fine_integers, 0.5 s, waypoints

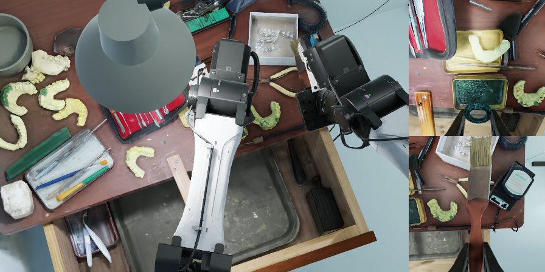R 418 -175 118, 35 -3 -94, -1 -100 3, 19. L 448 -5 74, 15 -3 -99, 13 -99 5, 31. Camera 189 109 1065, 24 -8 -97, -32 -95 0
41773,-17549,11816,30630,-118,5495,1883,44788,-482,7386,30843,2079,2306,3139

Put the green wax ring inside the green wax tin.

41541,-17480,12947,30801,68,6100,1512,44945,-1077,6696,30821,2473,2468,2808
